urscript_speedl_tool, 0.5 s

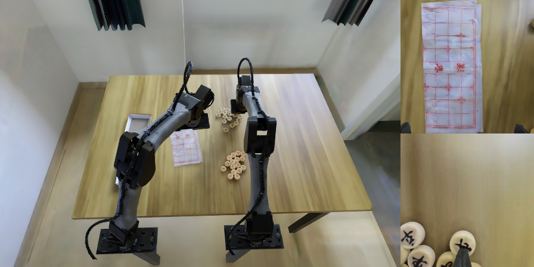R 210 908 757, 0 93 38, 100 -1 2, 0. L -25 776 566, -6 92 38, 99 0 13, 92. Camera 932, 1 83 56, 100 -2 0

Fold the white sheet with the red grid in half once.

speedl(in_tool([-0.017, -0.009, -0.005, -0.01, 0.01, 0.00]), a=5) # right
rq_move(255) # right
speedl(in_tool([0.000, 0.000, 0.000, 0.00, 0.00, 0.00]), a=5) # left
rq_move(0) # left
